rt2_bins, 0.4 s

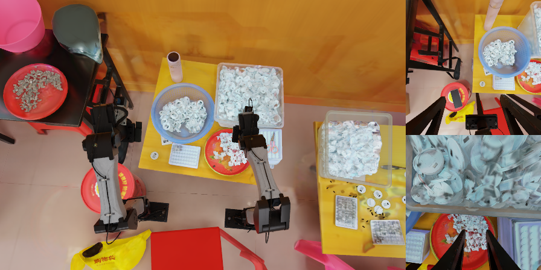R 354 -167 135, 47 1 -88, 0 -100 -1, 36. L 276 271 314, 50 1 -87, 0 -100 -1, 92. Camera -16 -22 1238, 30 2 -96, 9 -100 1

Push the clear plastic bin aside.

0 128 128 128 127 127 128 157 128 128 128 128 128 128 0
